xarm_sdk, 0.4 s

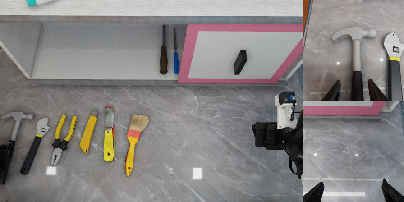R 262 -345 121, 57 0 -82, 0 -100 0, 92. L 232 450 44, 68 -2 -73, -7 -100 -3, 45. Camera -1 -9 879, 42 1 -91, 0 -100 -1
right.set_servo_cartesian([261.8, -344.8, 121.3, 180.0, -34.8, 0.3])
right.set_gripper_position(819)
left.set_servo_cartesian([231.6, 450.4, 43.9, -177.4, -42.9, -5.9])
left.set_gripper_position(398)

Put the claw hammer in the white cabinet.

right.set_servo_cartesian([261.7, -344.7, 121.5, 180.0, -34.7, 0.2])
right.set_gripper_position(826)
left.set_servo_cartesian([234.9, 445.1, 26.4, -179.5, -44.7, -5.0])
left.set_gripper_position(403)
